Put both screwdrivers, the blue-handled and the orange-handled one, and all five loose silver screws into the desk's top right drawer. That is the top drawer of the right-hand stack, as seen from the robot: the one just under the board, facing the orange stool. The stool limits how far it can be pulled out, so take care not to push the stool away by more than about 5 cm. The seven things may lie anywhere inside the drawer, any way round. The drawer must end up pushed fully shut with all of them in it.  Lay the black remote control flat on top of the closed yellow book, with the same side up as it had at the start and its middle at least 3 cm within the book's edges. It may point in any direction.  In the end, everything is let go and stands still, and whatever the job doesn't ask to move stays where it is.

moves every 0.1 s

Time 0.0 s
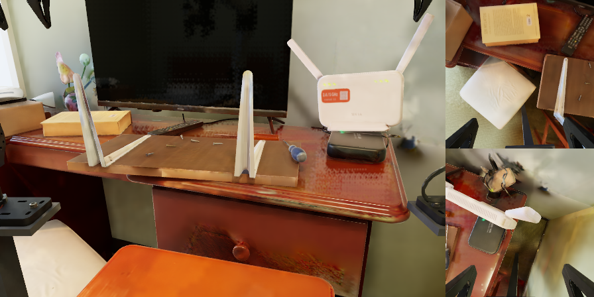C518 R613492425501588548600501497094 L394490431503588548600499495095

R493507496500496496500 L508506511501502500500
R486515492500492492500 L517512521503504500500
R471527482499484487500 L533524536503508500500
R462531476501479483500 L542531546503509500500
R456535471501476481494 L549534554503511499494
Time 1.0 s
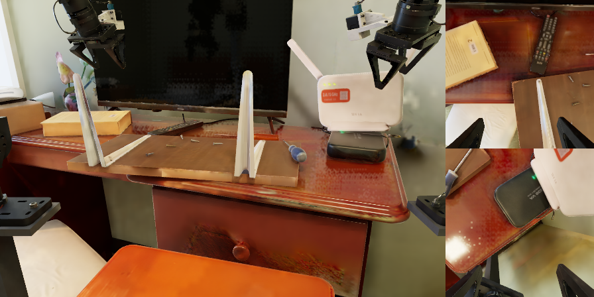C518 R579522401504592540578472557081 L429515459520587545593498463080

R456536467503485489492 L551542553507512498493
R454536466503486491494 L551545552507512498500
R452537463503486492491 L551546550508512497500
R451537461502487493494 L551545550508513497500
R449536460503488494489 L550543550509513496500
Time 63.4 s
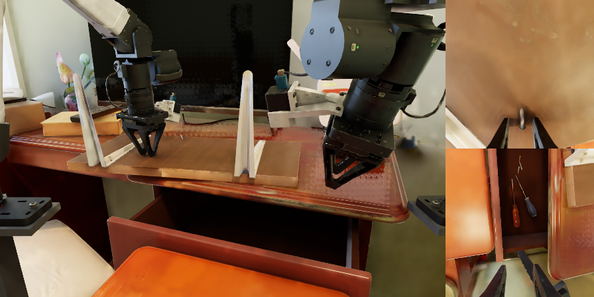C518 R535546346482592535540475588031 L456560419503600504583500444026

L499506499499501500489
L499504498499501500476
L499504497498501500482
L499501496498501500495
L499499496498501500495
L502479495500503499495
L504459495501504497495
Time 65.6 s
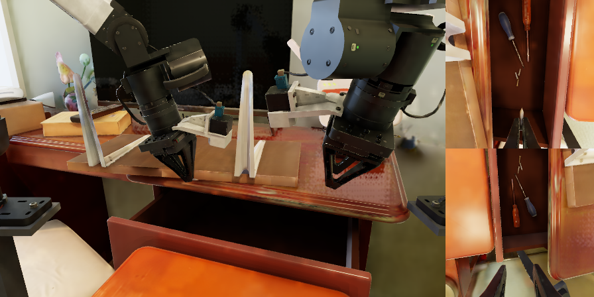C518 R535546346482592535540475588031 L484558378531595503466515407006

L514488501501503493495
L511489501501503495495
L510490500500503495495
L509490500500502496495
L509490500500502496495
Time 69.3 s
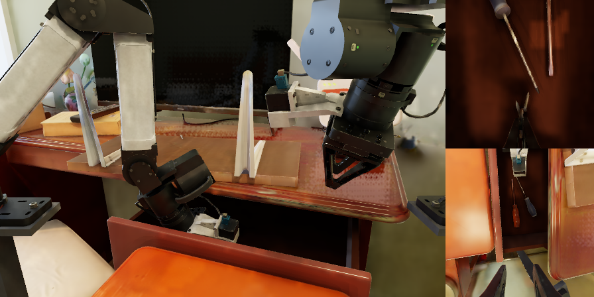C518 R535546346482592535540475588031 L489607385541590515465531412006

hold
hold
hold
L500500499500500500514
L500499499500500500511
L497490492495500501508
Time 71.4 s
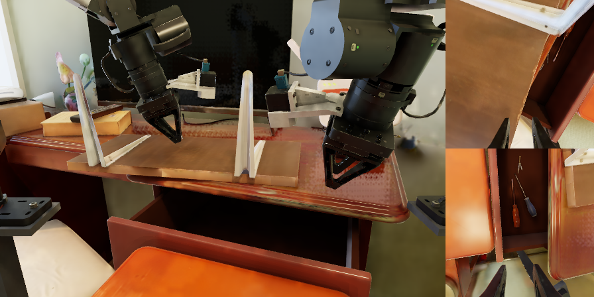C518 R535546346482592535540475588031 L477545397533594513508511401026

L484498562481442507500
L485501562482440506500
L485501563485437505500
L485501563488436505500
L484503563490435505500
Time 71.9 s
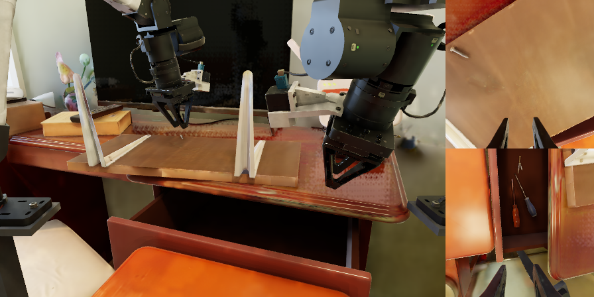C518 R535546346482592535540475588031 L475546428515598512578495438028

L483505563492434506500
L482507560494437506500
L482509557496440506500
L483511542497452505500
L484512530498463505500
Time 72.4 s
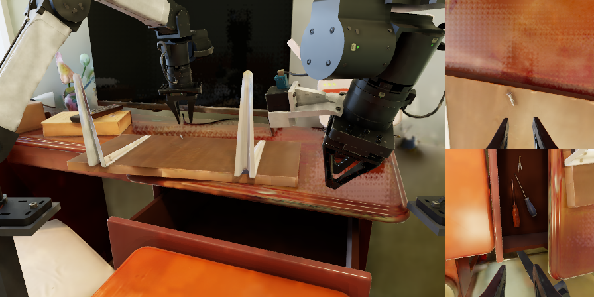C518 R535546346482592535540475588031 L474550454503599514600496502028

L485508512498477504500
L489502504499486503500
L490498501499492503500
L491498501499495503500
L491497501500496503500
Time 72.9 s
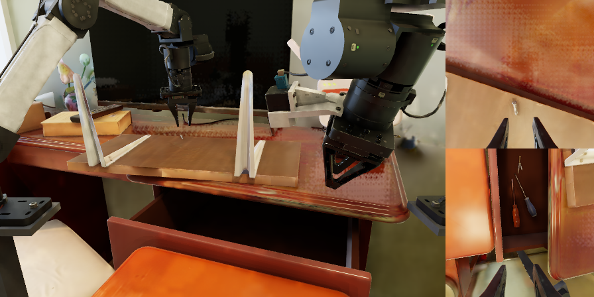C518 R535546346482592535540475588031 L473552455500599513599498515028

L492499501500496502500
L493499501500497502500
L494499501
L496499501
hold
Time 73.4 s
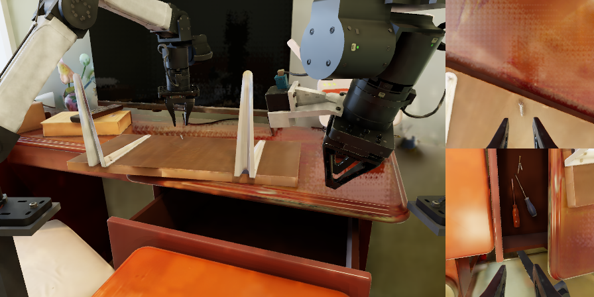C518 R535546346482592535540475588031 L470552456498599512598500518028

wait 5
L504510501
L507520501501500499500
L505527498
L501533493499500501500
L501525493
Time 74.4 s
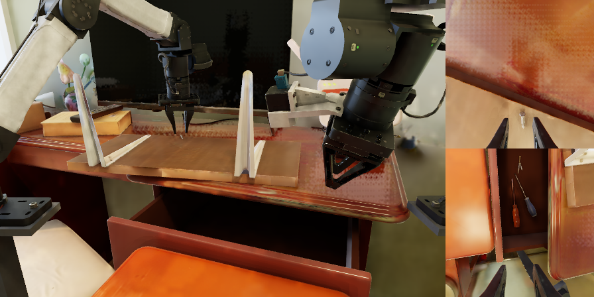C518 R535546346482592535540475588031 L470558455497599512598500519028

L503514497
L504508499
L502507498
L501507496
L501507495
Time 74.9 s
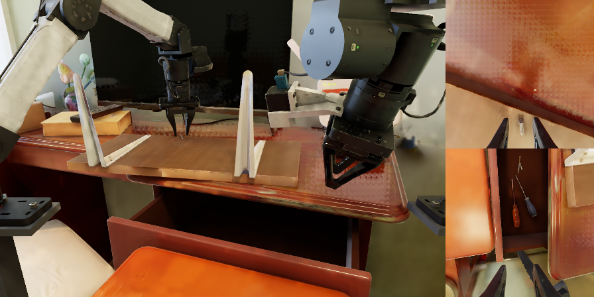C518 R535546346482592535540475588031 L471559456498599513598499519028

L501506496
L501504497
L501502499
L500502499
L500502499
L500502499
L499502499
L500502499
L500502499
L500502499
L500502499
L500502499
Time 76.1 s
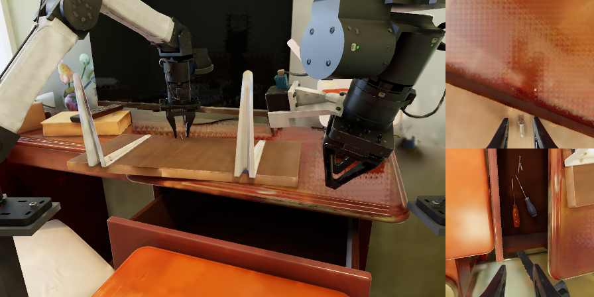C518 R535546346482592535540475588031 L471560455498599513598500519028

L500503499499500500489
L500505499499501500489
L500505499499501499476
L500505498499501499482
L501503498498501499494
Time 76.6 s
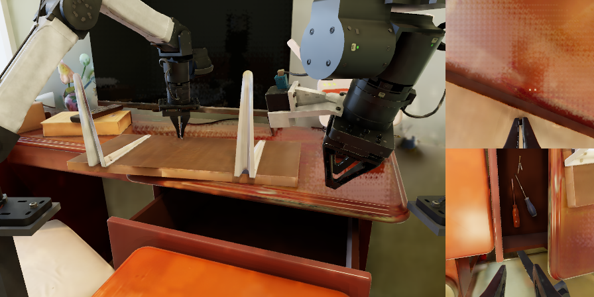C518 R535546346482592535540475588031 L470560455496599514598501519006

L502501498498501499495
L503478497500503497495
L504454496502504495495
L506441483503515493495
L507428471504526491495
L508427454506540489495
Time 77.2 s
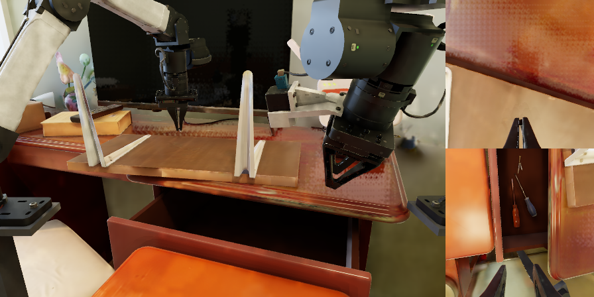C518 R535546346482592535540475588031 L470554451499599512599500511006

L508437442506550490495
L508455436507556491495
L510467438508559490495
L510472439511560489495
L511471441514561488495
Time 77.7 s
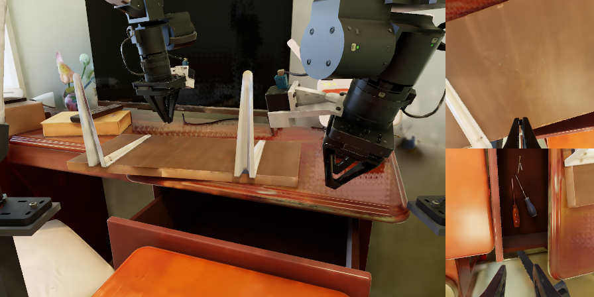C518 R535546346482592535540475588031 L468542421513599510582495443006

L512477441515561488495
L514485441515561490495
L517490442517561490495
L521490443519562489495
L532492449519558487495
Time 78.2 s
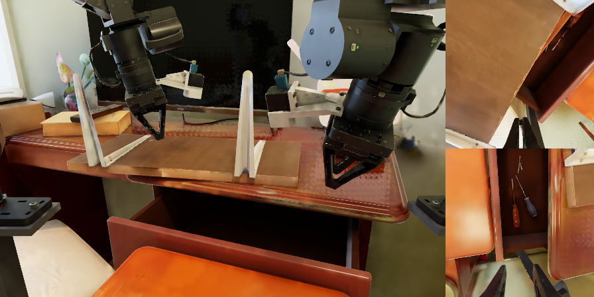C518 R535546346482592535540475588031 L468544396522597507527501404006

L541495455519553486495
L550509464515545487495
L554519472512538489495
L547523484507526492495
L538521492505517493495
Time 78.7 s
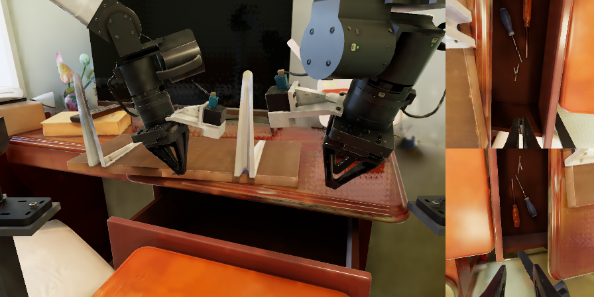C518 R535546346482592535540475588031 L481557378529596503468512406006

L527504499503509492495
L521492501503506491495
L516485502502504491495
L514485502502503492495
L512485501501503493495
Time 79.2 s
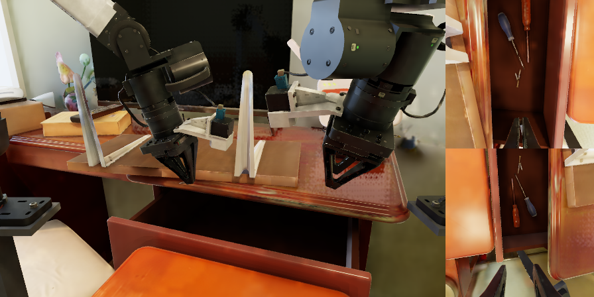C518 R535546346482592535540475588031 L484560378531595503465514408006

L511486501501502494495
L510486501501502494495
L509487500501501495495
L508488500500501495495
L507490500500501496495
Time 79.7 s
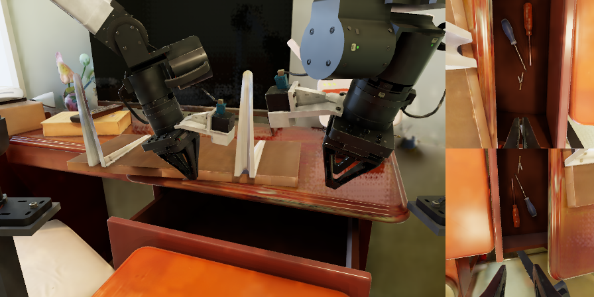C518 R535546346482592535540475588031 L486557378535594504464517408006

L505494500
L502497499
hold
hold
hold
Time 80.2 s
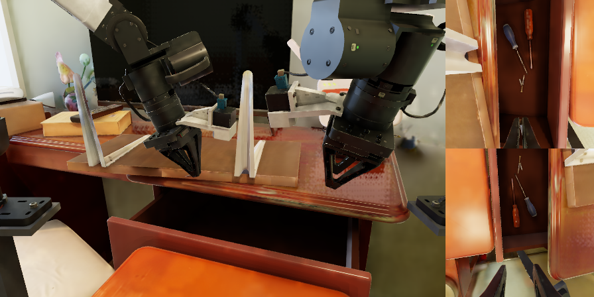C518 R535546346482592535540475588031 L487556378536593503463517409006

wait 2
L503513501500499499495
L507526502501499497495
L506546502501499497495
L501566501
L498572501
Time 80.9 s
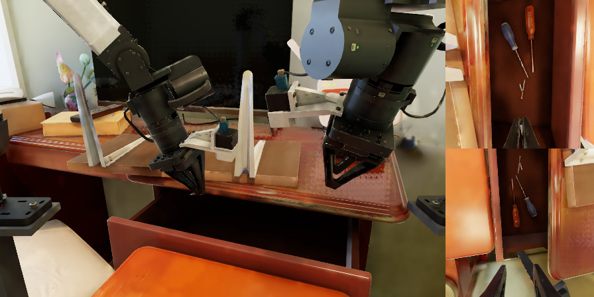C518 R535546346482592535540475588031 L488568378538592503464518409006

L500567501500500500495
L504556506
L506550509
L506546512503500497495
L504545515504499497495
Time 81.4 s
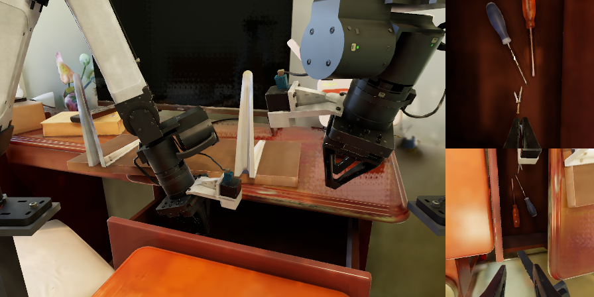C518 R535546346482592535540475588031 L490589380539592503463519409006

L502548515507499497495
L500550515510498497495
L496548514512498498495
L492545512511498499495
L492529509509499500495
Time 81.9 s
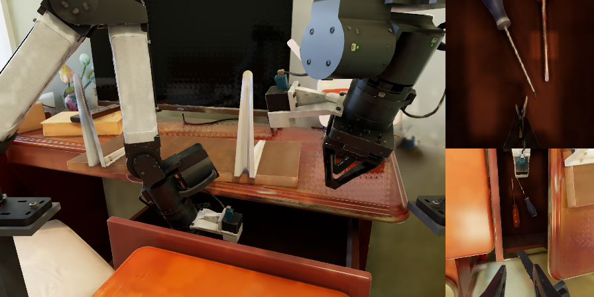C518 R535546346482592535540475588031 L491605383541591511464527411006

L492517507506499500495
L493509505504499501495
L491509503503499502495
L488511501502499503495
L487511501502499504495
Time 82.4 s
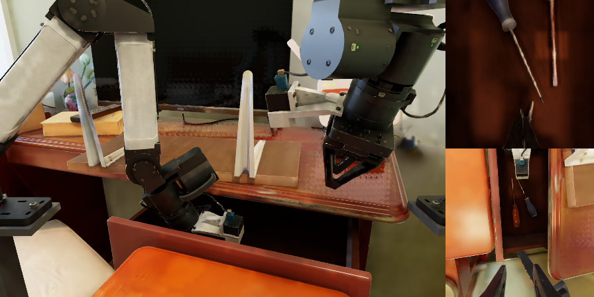C518 R535546346482592535540475588031 L492606385544589514465531411006

L486511500501499504495
L488509499501499504495
L494505499
L498501500
L500500500
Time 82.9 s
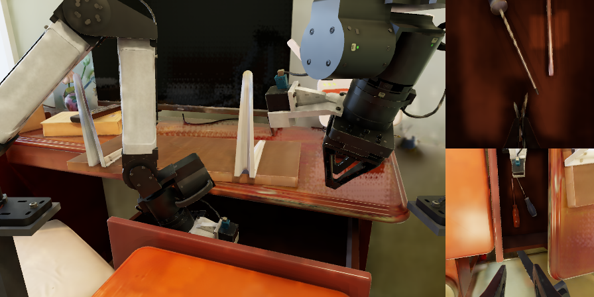C518 R535546346482592535540475588031 L489609385541590515465531412006

hold
hold
L500500500499500500514
L500499500499500500511
L498488492495500501508
L495477485491501503500
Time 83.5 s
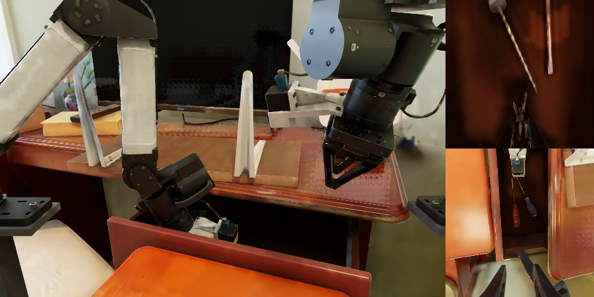C518 R535546346482592535540475588031 L488608384539591515464530411017

R495509496500501497500 L494454482489500504500
R490517492501501493500 L498435482487500502500
R479531485502503488492 L499425485489500502500
R470538479502504486492 L493426487491500504500
R473537481502504489473 L488430489492500506500
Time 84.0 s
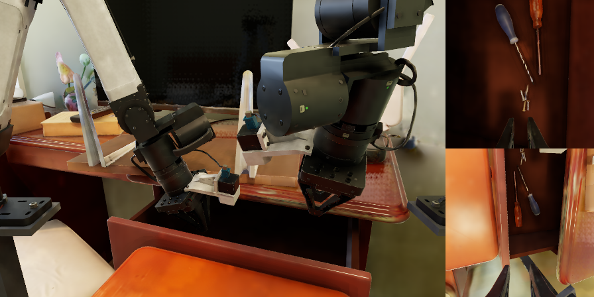C518 R530555343494592538537467587023 L490585381541591508464524410017

R482532486501503492477 L489429491494499506500
R487531488501503494492 L484423494494499507500
R484535486501503494500 L478418496495499507500
R485539487501503495500 L468415499495498509515
R490539490500502496500 L459416503495498510515
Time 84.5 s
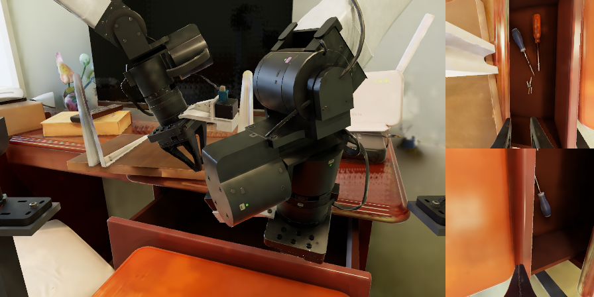C518 R522572339507591542535459584000 L488550382540592507465522409027

R497532495 L452419505494498512517
R498528498499501500500 L448422504494499513509
R499519498 L452436499495500512505
R503513500 L457449496495501511500
R509508512503501497500 L466472492495502509500
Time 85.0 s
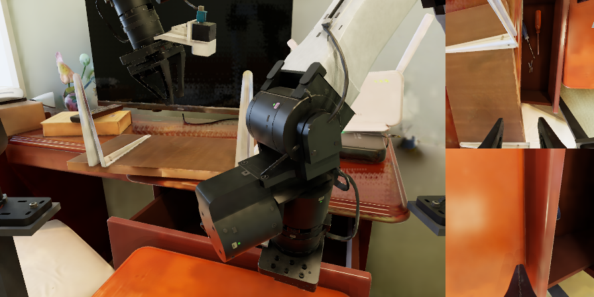C518 R521579338507591541536459584000 L477523386532595507466518407039

R514506524505501496500 L475485492495501507500
R519506536508501495500 L483492492496501504500
R519503544510501496500 L490491494497501501500
R515500546512499497500 L495490496
R519497554517499494500 L497489497498501498500
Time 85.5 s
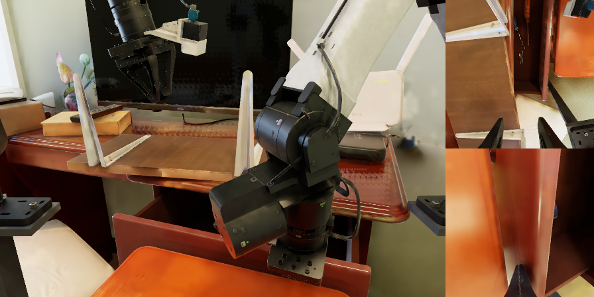C518 R526583347510589544536456582000 L472522385525597504465513407039

R522496559521499492500 L498490497499500497500
R524496562524498491500 L498492498
R525499562525498490500 L498495498
R524501561526498490500
R523502556524498490500
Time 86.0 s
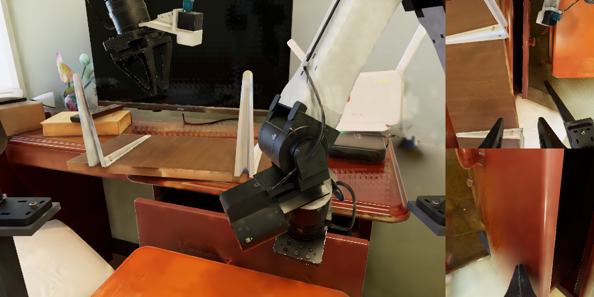C518 R531584361515581557535442573000 L472520384528596503465513407039

R523502551521497490500 L501502501
R522500546517497491500 L501502501
R521500542515498491500
R517499532512498492500
R513498522510498493500
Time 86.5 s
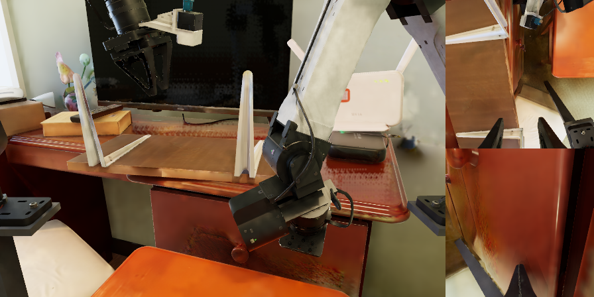C518 R536586375520571568533430564000 L472520384528596503465513407039

R511497515508497494500
R510497511506497495500
R510497511506498495500
R510496510506498495500
R509496509505499495500
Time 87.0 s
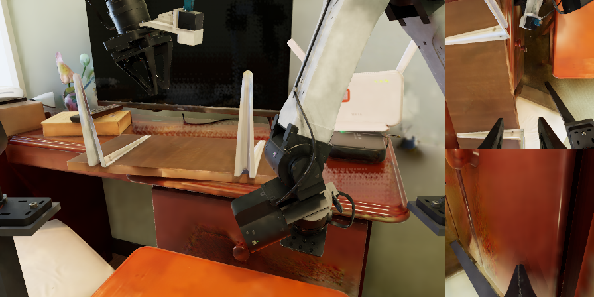C518 R536586376519569570531428562000 L472520385528596503465513407039

R509496508505499495500
R508496507504499495500
R508497507504499495500 L499502500
R508497507504499495500
R508497507504500496500 L499502500
R508497507504500496500
R508497507503500496500
R508497507503500496500
R508497507504500496500
R508497507504500496500
R508497507503500496500
R503491494503500496500
R498486482503500496500
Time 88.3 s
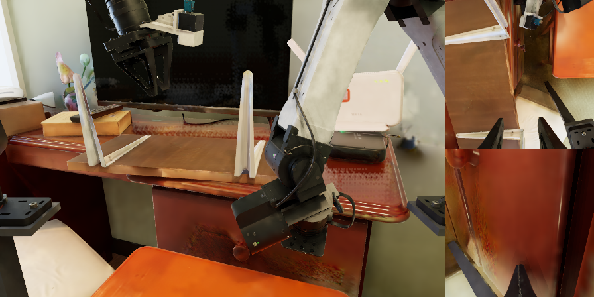C518 R537585376520567571529427561000 L472520385528596503465513407039

R494473472499500497500
R490463464493500501500
R487452459483501507540
R484440457474503512540
R485445460473504513526
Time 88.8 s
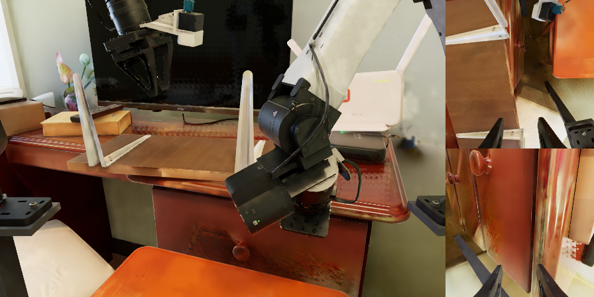C518 R533570368516572567529431567039 L472520385528596503465513407039

R492450469477502508500
R496476473481502503500
R498492477484502501500
R496498479487502502500
R493499480488501504500
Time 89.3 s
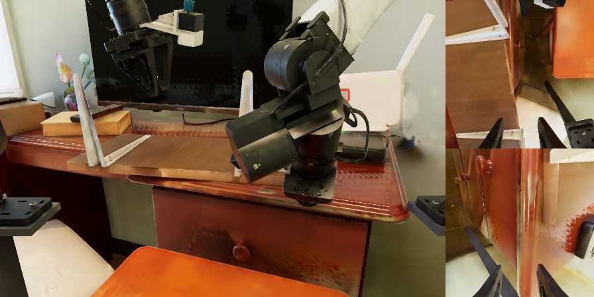C518 R534561365517578561529437572039 L472520385528596503465513407039

R490499480488501506500
R490499480489502506500
R489498482490502507500
R491498486492502506500
R495500490494501504500
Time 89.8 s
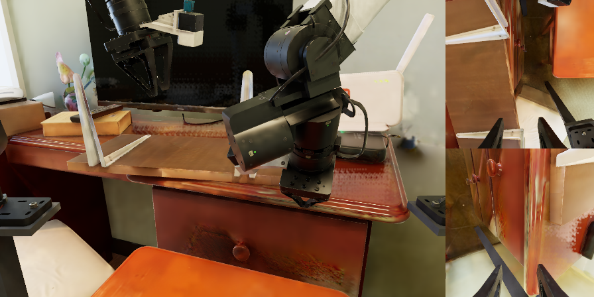C518 R532560362514582555533444576039 L472520385528596503465513407039

R497502493496500502500
R498503496
R499502498
hold
hold
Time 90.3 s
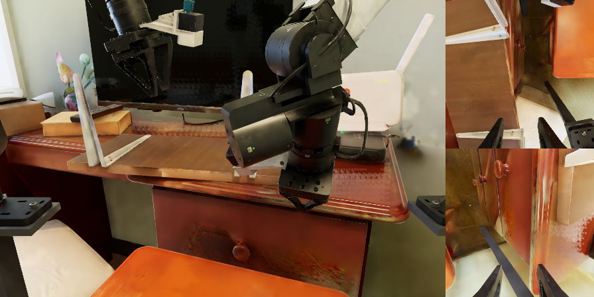C518 R531560360513585552534447578039 L472520385528596503465513407039

hold
hold
hold
hold
hold
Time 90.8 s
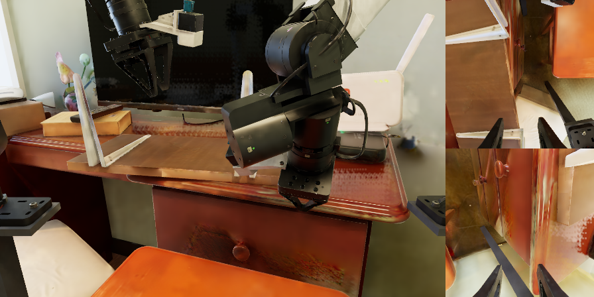C518 R531560360513585552534447578039 L472520385528596503465513407039

hold
hold
hold
hold
hold
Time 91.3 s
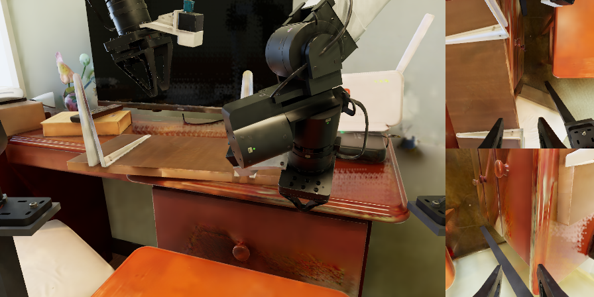C518 R531561360513584552534447578039 L472520385528596503465513407039

hold
hold
hold
hold
hold
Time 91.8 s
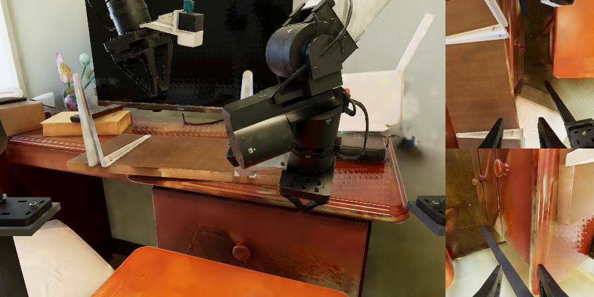C518 R531561360513584552533447578039 L472520385528596503465513407039

done
